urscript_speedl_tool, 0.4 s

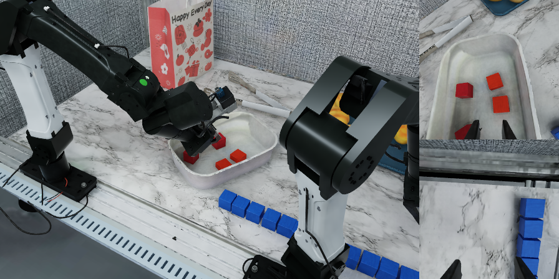R 399 533 432, 29 95 -13, -45 1 -89, 48. L 9 519 639, 58 62 53, 47 28 -84, 22. Camera 658, 0 64 77, 100 0 0

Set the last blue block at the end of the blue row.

speedl(in_tool([0.002, -0.004, 0.001, 0.02, 0.00, -0.01]), a=5) # right
rq_move(127) # right
speedl(in_tool([-0.001, 0.001, 0.000, 0.00, 0.00, 0.00]), a=5) # left
rq_move(196) # left
